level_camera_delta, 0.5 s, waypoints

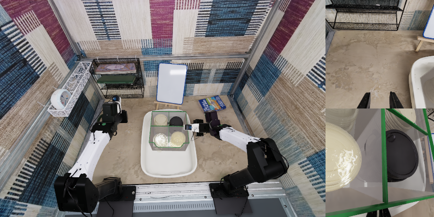R 155 773 484, -66 62 43, 4 -54 84, 0. L -255 642 509, -1 59 81, 100 -1 2, 26. Camera 891, -2 77 64, 100 2 0

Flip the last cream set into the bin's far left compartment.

R485490507503498502500 L500500500500500500501
